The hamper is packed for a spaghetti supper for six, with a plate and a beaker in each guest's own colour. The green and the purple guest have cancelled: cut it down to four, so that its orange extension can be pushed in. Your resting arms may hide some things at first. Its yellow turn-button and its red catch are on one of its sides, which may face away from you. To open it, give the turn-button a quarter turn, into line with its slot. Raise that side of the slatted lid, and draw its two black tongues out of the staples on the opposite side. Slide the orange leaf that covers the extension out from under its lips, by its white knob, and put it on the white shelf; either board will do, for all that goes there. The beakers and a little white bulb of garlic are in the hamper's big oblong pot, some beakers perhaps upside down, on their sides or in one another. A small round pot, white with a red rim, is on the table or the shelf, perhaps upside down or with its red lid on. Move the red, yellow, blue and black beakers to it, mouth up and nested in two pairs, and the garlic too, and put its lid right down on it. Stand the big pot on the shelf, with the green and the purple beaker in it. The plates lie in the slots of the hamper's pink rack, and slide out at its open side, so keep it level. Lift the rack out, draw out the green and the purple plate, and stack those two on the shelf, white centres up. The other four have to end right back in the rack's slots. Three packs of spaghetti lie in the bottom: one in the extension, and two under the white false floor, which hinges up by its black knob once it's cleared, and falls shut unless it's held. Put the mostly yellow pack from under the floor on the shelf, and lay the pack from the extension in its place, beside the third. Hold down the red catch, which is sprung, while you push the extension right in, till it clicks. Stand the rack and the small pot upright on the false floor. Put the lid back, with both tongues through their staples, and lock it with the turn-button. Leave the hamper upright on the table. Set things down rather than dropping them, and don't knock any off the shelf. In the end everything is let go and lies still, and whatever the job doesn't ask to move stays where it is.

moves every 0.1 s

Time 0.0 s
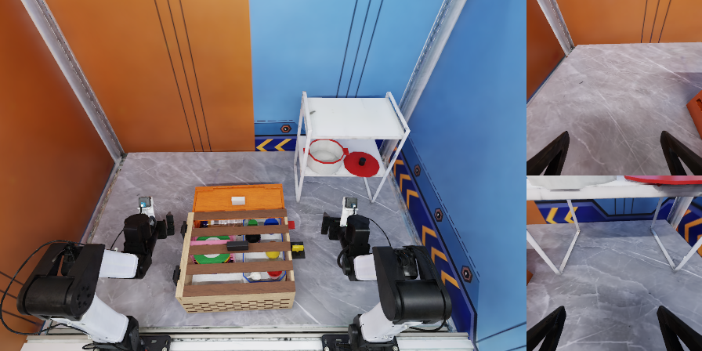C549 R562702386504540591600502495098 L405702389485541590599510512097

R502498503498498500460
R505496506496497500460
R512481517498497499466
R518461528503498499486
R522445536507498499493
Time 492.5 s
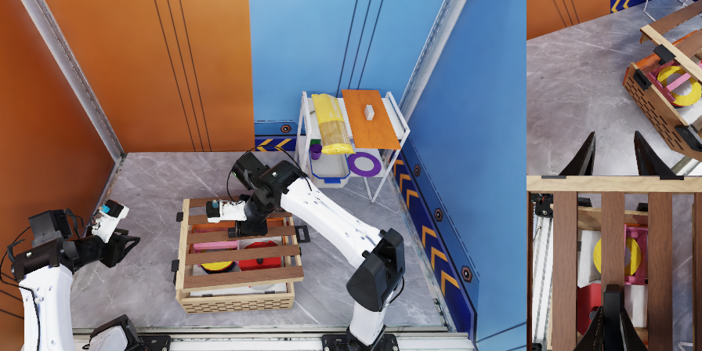C549 R480665350454589498490497599016 L411669349542566562584499445040

R529514498497507483490 L527507476505527494500
R532515497497507484490 L526506477504525493500
R533515498496508484490 L525506478504524493500
R532515498497508485490 L523505479503521493500
R532514498497508485490 L521504481502519493500
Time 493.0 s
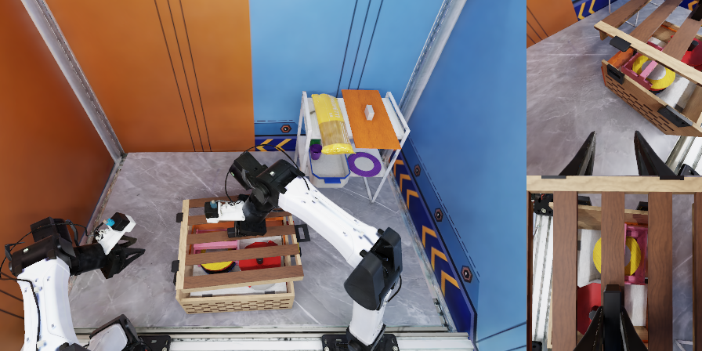C549 R480665349456590498490497599016 L416671343556563554568502427040

R529514498497507486490 L518502484501514493500
R526512496497506487490 L516502485500511493500
R521510496497505490490 L515502486500510494500
R516507497497503493490 L514501487499508493500
R509503497498502496490 L515501487498509492500
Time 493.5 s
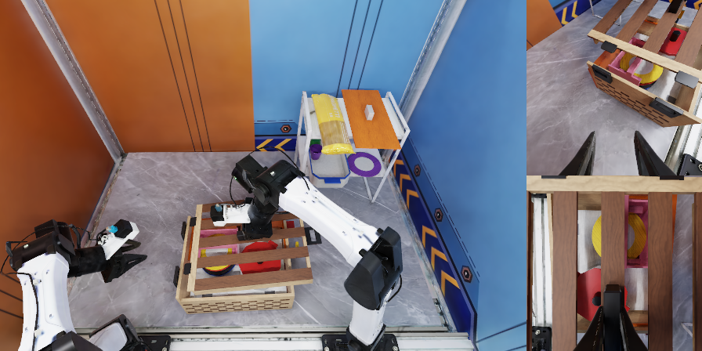C549 R487668349467594498495500600016 L418672340563562546556505417040

R504500498 L515501486498509492500
R500499498 L513501489498507492500
R498498499 L511501492499506492500
R498498499 L510500493498503492500
R498498499 L510499493498502492500
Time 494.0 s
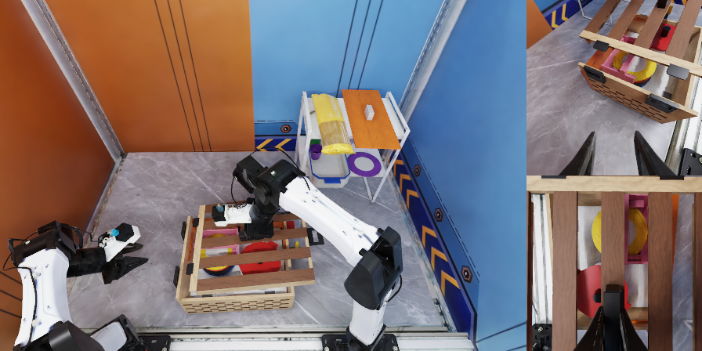C549 R488669349468595498496501600016 L419674339566562542549506413040

R498498499 L510498493497501492500
R499498499 L510498493497500492500
R499498500 L510497493496500492500
R499498500 L510497493496500491500
R499498500 L509497494497500493500
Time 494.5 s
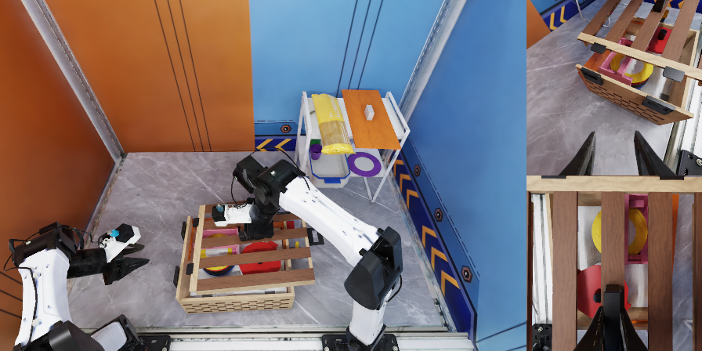C549 R488669349468595498496501600016 L420674339568560541549504413040

R499498500 L506498496497500494500
R499498500 L503499498498500497500
R499498499
R499498499
R499498500
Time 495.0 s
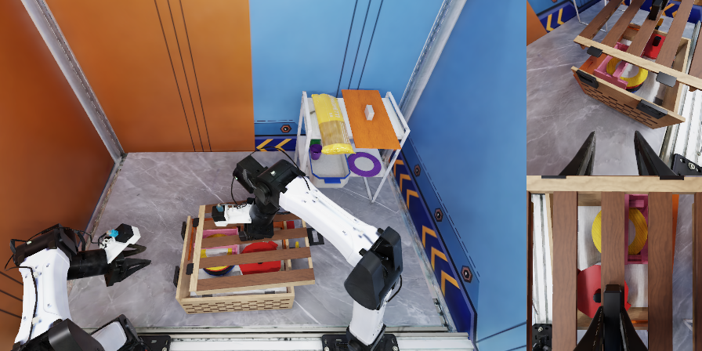C549 R488669349468595498496501600016 L421673338571558540549499413040

R499498500
R491502503502500503490
R484506505503501504490
R484506506503501504490
R484510503502500503490
R486513501
R487516501
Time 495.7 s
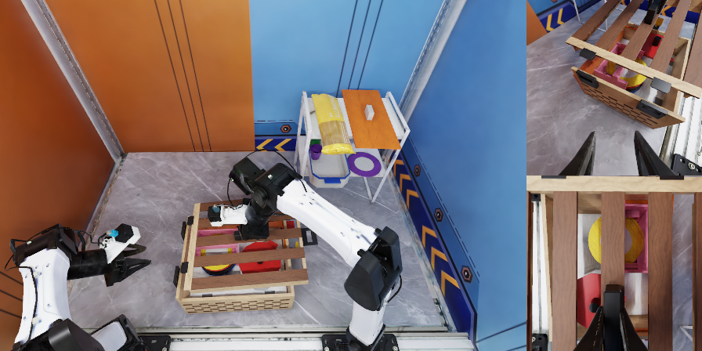C549 R484670350465594501496498600016 L421673338571558540549499413040

R488517501
R490513502
R491514502
R492515502
R493514501499501500490
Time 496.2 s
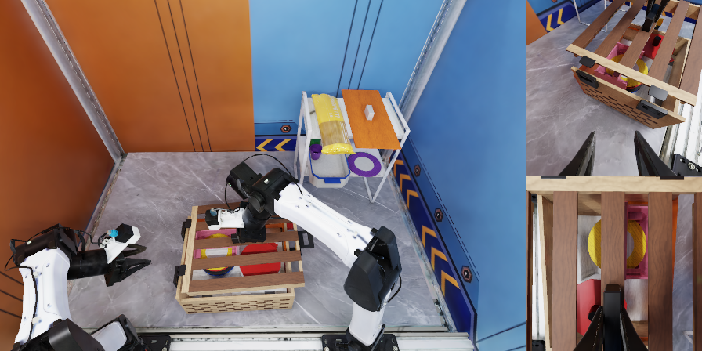C549 R482673349465594501496498600016 L421673338571558540549499413040

R495514500498500499490
R497513499
R498515497497500498490
R498514497497500498490
R497510498
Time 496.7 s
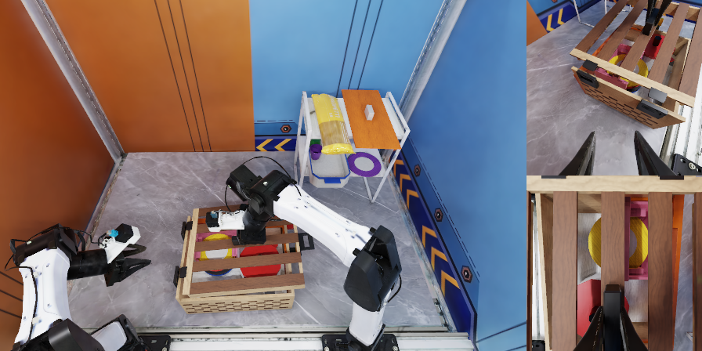C549 R482675349465594500496499600016 L421673338571558540549500413040

R496510499
R496510499
R496510499
R497510499
R497509499
R497509500
R498507501
R498505501
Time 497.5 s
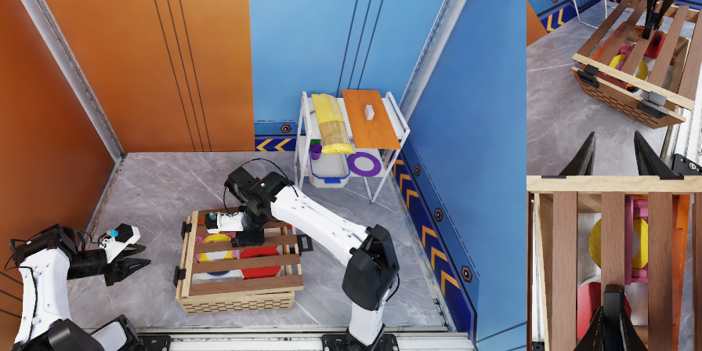C549 R481677348466594498496500600016 L421673338571558540549500413040

R500502500
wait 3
R498502500
R495505500
R491505500
R489505500
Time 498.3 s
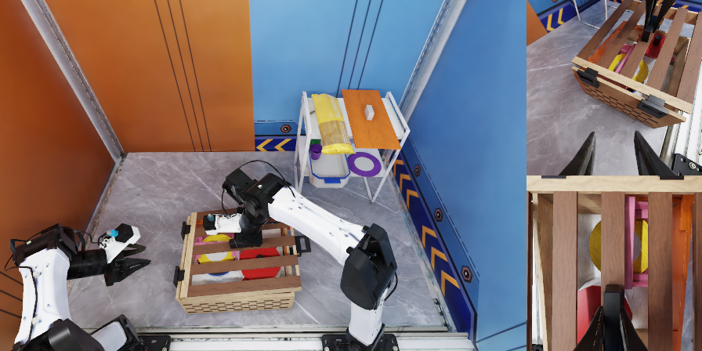C549 R480678348466594498495501600016 L421673338571558540549500413040

R484503503501500504490
R482501504502500507490
R484499505502500507490
R489500504501499509490
R490500503502498512490
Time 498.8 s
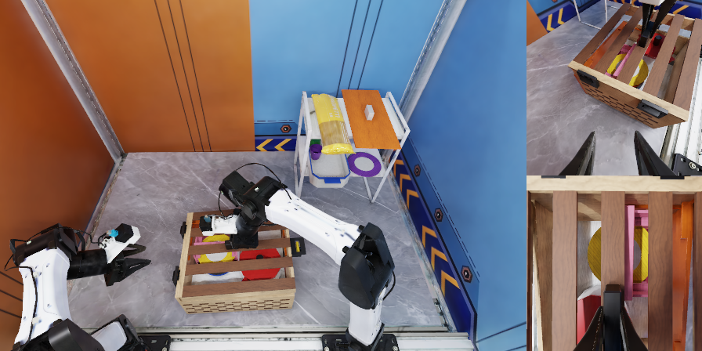C549 R477680348463593498496501600016 L421673338571558540549500413040

R492502503501499511490
R494501502501499509490
R496500501501499506490
R498501501500499505490
R500501500500500503490
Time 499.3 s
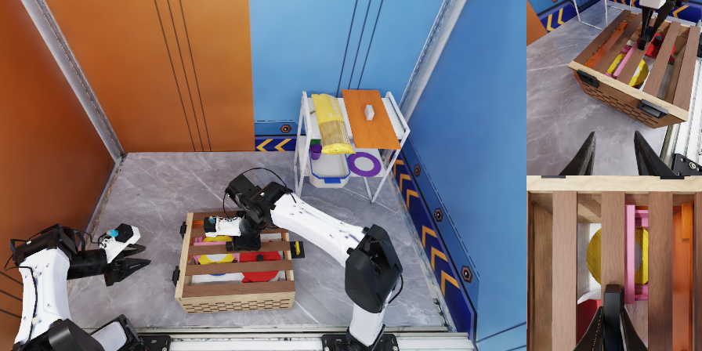C549 R477682348458591498496501600016 L421673338571558540549500413040

R501502500
hold
hold
hold
hold
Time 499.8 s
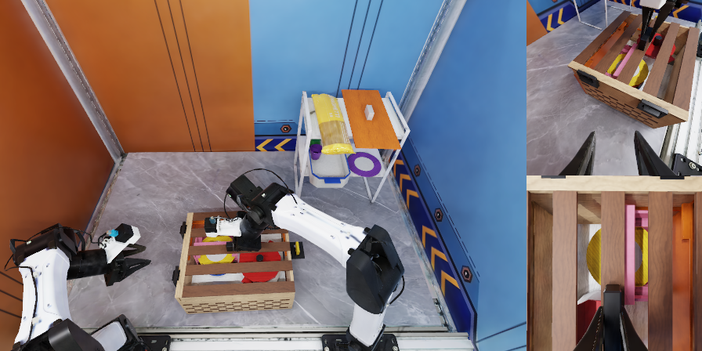C549 R477682348457590498496500600016 L421673338571558540549500413040

hold
hold
hold
hold
hold
